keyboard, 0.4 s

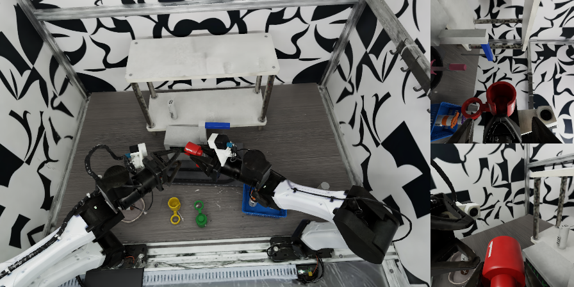R -68 662 380, -90 -2 43, 43 11 90, 39. L -125 652 355, 70 12 70, 9 -99 8, 61. Camera 933, -2 85 53, 100 2 0

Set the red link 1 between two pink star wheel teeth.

R> r1 x12 L> d2 f1 w2
